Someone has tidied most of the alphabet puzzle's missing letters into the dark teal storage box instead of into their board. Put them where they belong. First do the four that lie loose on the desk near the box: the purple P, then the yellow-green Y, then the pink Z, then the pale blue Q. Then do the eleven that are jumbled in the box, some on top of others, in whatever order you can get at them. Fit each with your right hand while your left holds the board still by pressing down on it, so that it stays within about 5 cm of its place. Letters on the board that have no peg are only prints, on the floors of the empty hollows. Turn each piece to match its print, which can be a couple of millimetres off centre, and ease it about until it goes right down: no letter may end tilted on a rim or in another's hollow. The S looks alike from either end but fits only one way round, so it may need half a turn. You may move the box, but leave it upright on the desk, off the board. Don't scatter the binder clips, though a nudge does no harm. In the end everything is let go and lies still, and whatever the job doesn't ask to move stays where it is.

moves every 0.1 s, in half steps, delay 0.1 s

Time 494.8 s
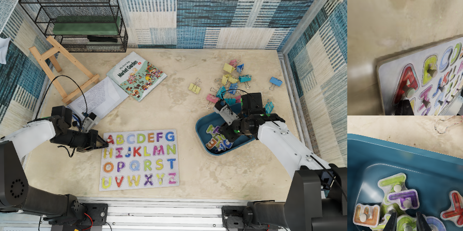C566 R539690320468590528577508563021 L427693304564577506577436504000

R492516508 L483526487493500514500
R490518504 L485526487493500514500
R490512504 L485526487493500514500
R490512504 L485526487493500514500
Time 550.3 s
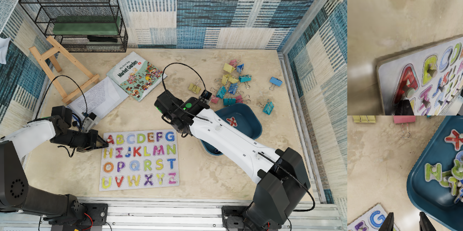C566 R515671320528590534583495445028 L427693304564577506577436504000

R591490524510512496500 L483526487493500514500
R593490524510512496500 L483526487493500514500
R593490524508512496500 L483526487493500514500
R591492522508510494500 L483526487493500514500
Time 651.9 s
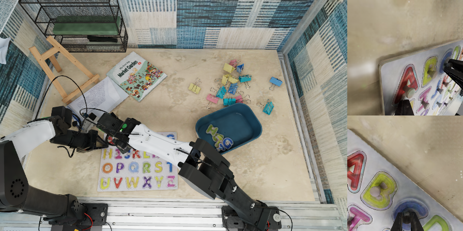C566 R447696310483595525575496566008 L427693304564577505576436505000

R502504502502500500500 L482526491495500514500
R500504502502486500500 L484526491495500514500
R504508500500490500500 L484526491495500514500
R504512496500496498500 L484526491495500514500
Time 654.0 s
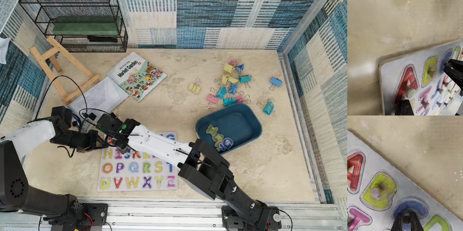C566 R446696310483595526576495565011 L427693304564577505576436505000

R504494498500500498514 L484526491495500514500
R510492494 L484526491495500514500
R508480492 L484526491495500514500
R508470492 L484526491495500514500
R508450492 L484526491495500514500
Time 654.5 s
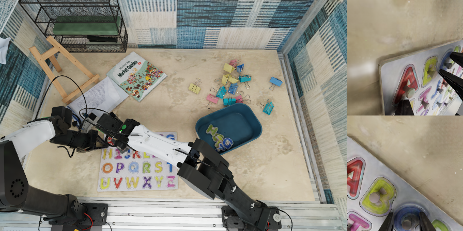C566 R446697311483595527576495565028 L427693304564577505576436505000

R508430492 L484526491495500514500
R510432492 L484526491495500514500
R512442489 L484526491495500514500
R517458487 L484526491495500514500
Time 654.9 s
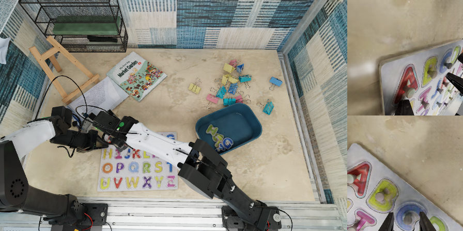C566 R445693312483595527576495565028 L427693304564577505576436505000

R515460487 L484526491495500514500
R514460489 L482526491495500514500
R510458492 L484526491495500514500
R504458496 L484526491495500514500
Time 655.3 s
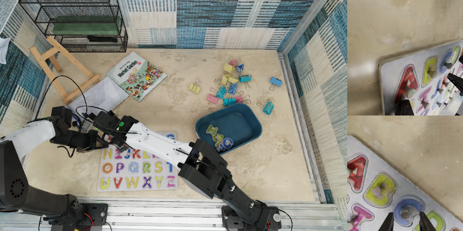C566 R447693311486596526576494565028 L427693304564577505576436505000

R500460498502500506500 L484526491495500514500
R496464500502500508500 L484526491495500514500
R494478500502500506500 L484526491495500514500
R498498498 L484526491495500514500
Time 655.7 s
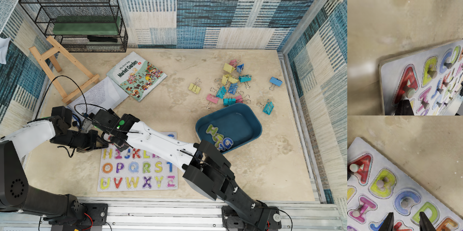C566 R447688311484595526576495565028 L427693304564577505576436505000

R498512498 L484526491495500514500
R500514498 L484526491495500514500
R500514500 L484526491495500514500
R500514500 L484526491495500514500
R500514500 L484526491495500514500
R500512500 L484526491495500514500
R502512500 L484526491495500514500
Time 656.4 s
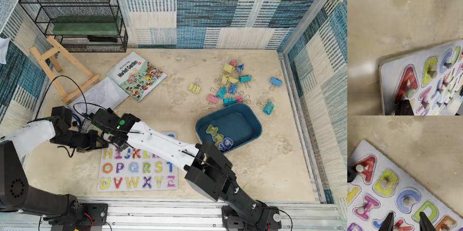C566 R446686311483595527576495565028 L427693304564577505576436505000

R502514498 L484526491495500514500
R502514498 L484526491495500514500
R502510500 L484526491495500514500
R502508500 L484526491495500514500
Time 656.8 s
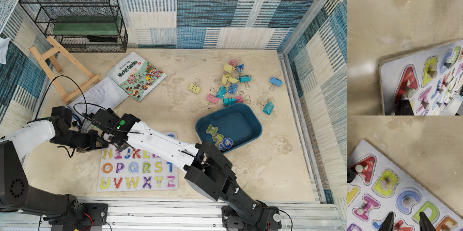C566 R446687311483595527576495565028 L427693304564577505576436505000

R502508500 L484526491495500514500
R502508500 L484526491495500514500
R502508500 L484526491495500514500
R500506500 L484526491495500514500
L484526491495500514500
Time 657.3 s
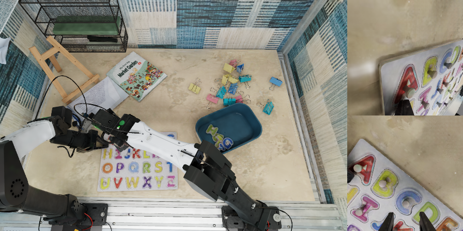C566 R447688311483595526576495565028 L427693304564577505576436505000

L484526491495500514500
L484526491495500514500
L484526491495500514500
L484526491495500514500
R502472500500508500492 L484526491495500514500
R504448500500516500492 L484526491495500514500
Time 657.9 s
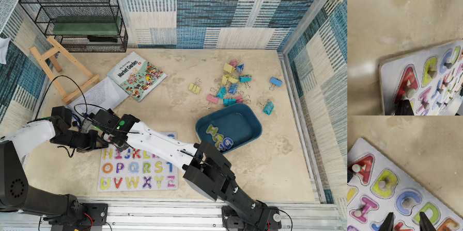C566 R447688310484595526576495565027 L427693304564577505576436505000

R518424499500532498494 L484526491495500514500
R534412500502544498500 L484526491495500514500
R566424497502554492500 L484526491495500514500
R590434496500558490500 L484526491495500514500
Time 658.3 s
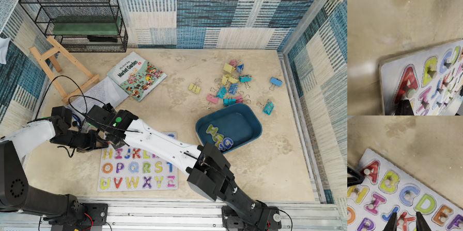C566 R447679311486595528583497555020 L427693304564577505576436505000

R604436497502560492500 L484526491495500514500
R612430499506560496500 L484526491495500514500
R614436501508562500500 L484526491495500514500
R617446509508562500500 L484526491495500514500
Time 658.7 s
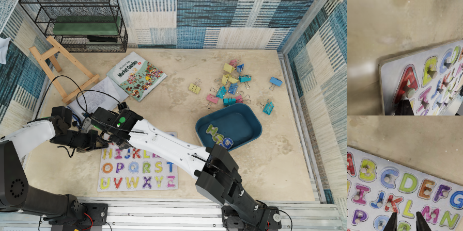C566 R459676308498596527594492533020 L427693304564577505576436505000

R615458511508564500500 L484526491495500514500
R613464511508562498500 L484526491495500514500
R580468508508546500500 L484526491495500514500
R582466506510544500500 L484526491495500514500
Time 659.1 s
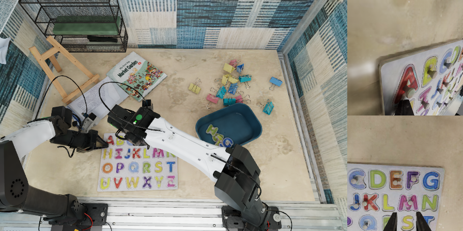C566 R475674308508596526599490505020 L427693304564577505576436505000

R588466506510548498500 L484526491495500514500
R576466505508538498500 L484526491495500514500
R582464508508542498500 L484526491495500514500
R592468504508546498500 L484526491495500514500
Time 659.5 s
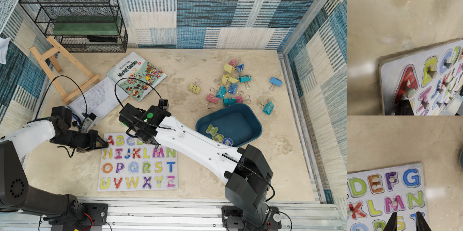C566 R485674309514596525598490486020 L427693304564577505576436505000

R580472500506538496500 L484526491495500514500
R588468502508542496500 L482526491495500514500
R592468502508546496500 L484526491495500514500
R582472498506536496500 L484526491495500514500
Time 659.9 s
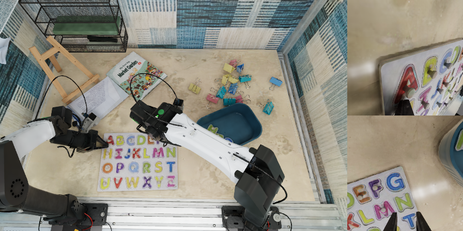C566 R495673309519596522594489468020 L427693304564577505576436505000

R590470500506540496500 L484526491495500514500
R594470498506544494500 L484526491495500514500
R580474494504536494500 L484526491495500514500
R588472494504540494500 L484526491495500514500
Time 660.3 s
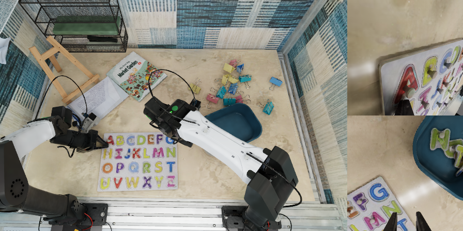C566 R506673309523596517586488450020 L427693304564577505576436505000

R596474492504544494500 L484526491495500514500
R582476490504534494500 L484526491495500514500
R590474492502540494500 L484526491495500514500
R592476490502542494500 L484526491495500514500
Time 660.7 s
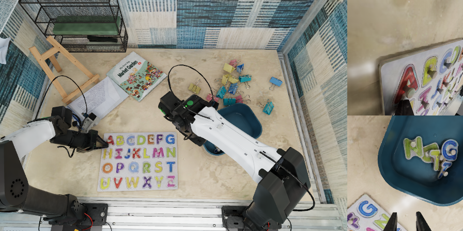C566 R516672309527596512575488435020 L427693304564577505576436505000

R577478486500534494500 L484526491495500514500
R587480484500538494500 L484526491495500514500
R589482482500542494500 L484526491495500514500
R575482481500534494500 L484526491495500514500
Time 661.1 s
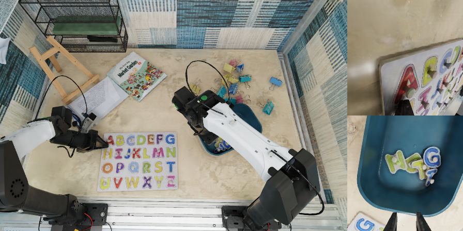C566 R527672310530595507562487422020 L427693304564577505576436505000

R575486483498536496500 L484526491495500514500
R569490481498532496500 L484526491495500514500
R569494479498532496500 L484526491495500514500
R555490481500526496500 L484526491495500514500
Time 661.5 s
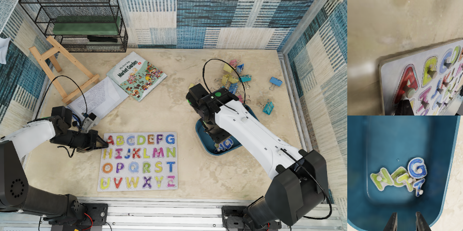C566 R537673309532595501547485413020 L427693304564577505576436505000

R539494482500520498500 L484526491495500514500
R529500485500518498500 L484526491495500514500
R529504487500518500500 L484526491495500514500
R526502489502518500500 L484526491495500514500
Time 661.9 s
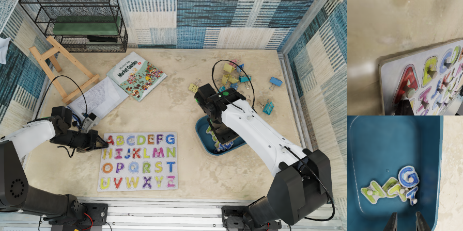C566 R542675308532595496538483409020 L427693304564577505576436505000

R522502491502516500500 L484526491495500514500
R520502491502514498500 L484526491495500514500
R522502491502514498500 L484526491495500514500
R522504489500514498500 L484526491495500514500
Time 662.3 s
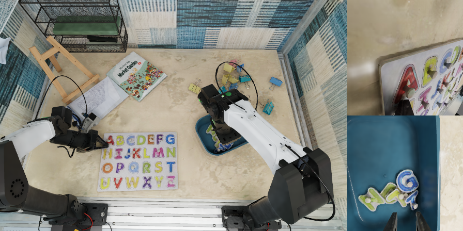C566 R544678308532595495533484407020 L427693304564577505576436505000

R520500489500512498500 L484526491495500514500
R516494489500508498500 L484526491495500514500
R514492489500506498500 L484526491495500514500
R514492489 L484526491495500514500
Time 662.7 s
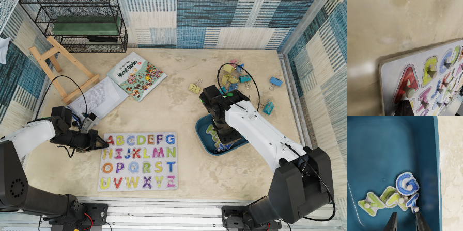C566 R545679308531595494529485406020 L427693304564577505576436505000

R514492489 L484526491495500514500
R513490487 L484526491495500514500
R512490489 L484526491495500514500
R510490490 L484526491495500514500
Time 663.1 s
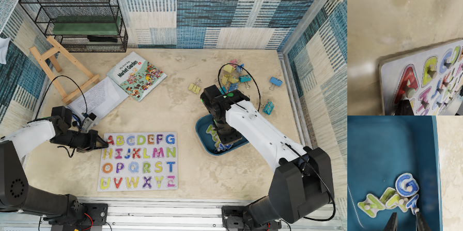C566 R545679308531595494528485405020 L427693304564577505576436505000

R508490492 L484526491495500514500
R506492492 L484526491495500514500
R504496496 L484526491495500514500
L484526491495500514500
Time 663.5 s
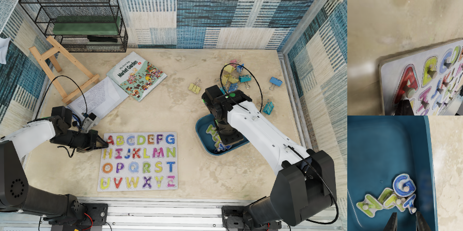C566 R546678307531595493527484405020 L427693304564577505576436505000

L484526491495500514500
L484526491495500514500
L484526491495500514500
R506528500 L484526491495500514500
R508548498500500498500 L484526491495500514500
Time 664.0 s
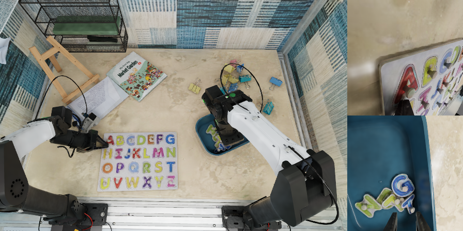C566 R546678306532595493527484405020 L427693304564577505576436505000

R510560500 L484526491495500514500
R505554512504500498500 L484526491495500514500
R501550520506498500500 L484526491495500514500
R499536520506498500500 L482526491495500514500
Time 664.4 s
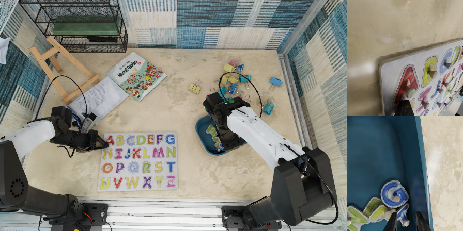C566 R549685303533594490526481405020 L427693304564577505576436505000

R499536518 L484526491495500514500
R499532516 L484526491495500514500
R501534514 L484526491495500514500
R501534512 L484526491495500514500
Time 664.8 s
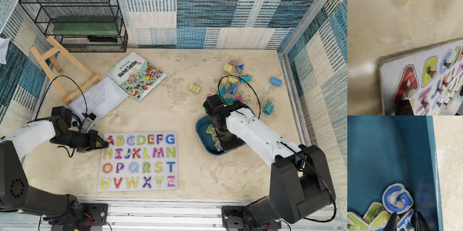C566 R549689304532594492526483405020 L427693304564577505576436505000

R501528514 L484526491495500514500
R501528512 L484526491495500514500
R501528512 L484526491495500514500
R502528510 L484526491495500514500
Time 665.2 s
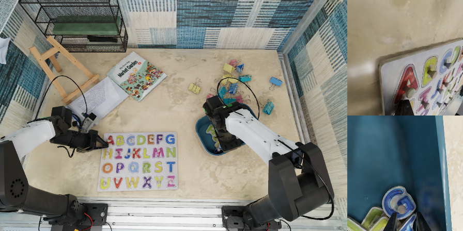C566 R549691304532594492525483405020 L427693304564577505576436505000

R500522510 L484526491495500514500
R500518510 L484526491495500514500
R500514510 L484526491495500514500
R500514508 L484526491495500514500
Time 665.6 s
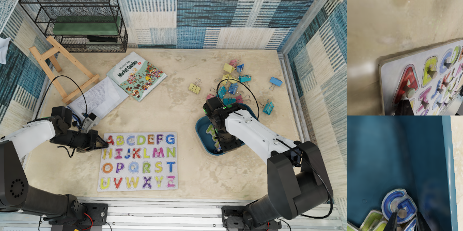C566 R549693304532594492525484405020 L427693304564577505576436505000

R500514508 L484526491495500514500
R500512506 L484526491495500514500
R500508504 L484526491495500514500
R500502504 L484526491495500514500
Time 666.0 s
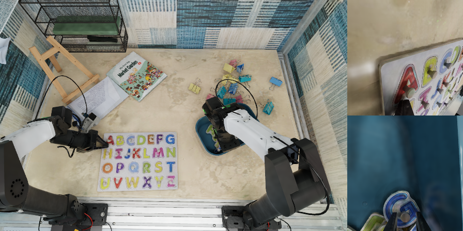C566 R549694305533594492526483405020 L427693304564577505576436505000

L484526491495500514500
L484526491495500514500
L484526491495500514500
L484526491495500514500
L484526491495500514500
R500500500500500500494 L484526491495500514500
R500500500500500500494 L484526491495500514500
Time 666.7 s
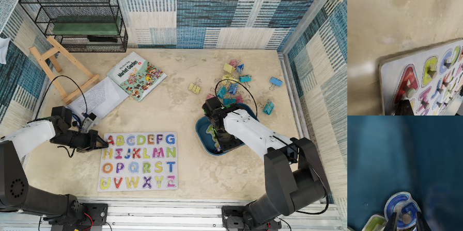C566 R549695305533594493527483405019 L427693304564577505576436505000

R500498500500500500491 L484526491495500514500
R500500500500500500492 L484526491495500514500
R500500500500500500494 L484526491495500514500
R500500500500500500495 L484526491495500514500
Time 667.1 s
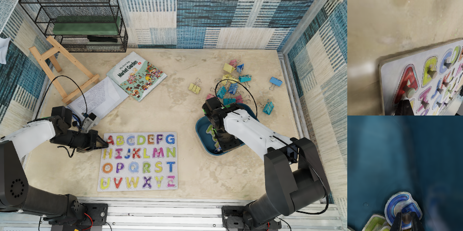C566 R549695305533594493527483405009 L427693304564577505576436505000

R500500500500500500495 L484526491495500514500
R500500500500500500495 L484526491495500514500
R498490500500500500504 L484526491495500514500
R498480500 L484526491495500514500
R494450500 L484526491495500514500
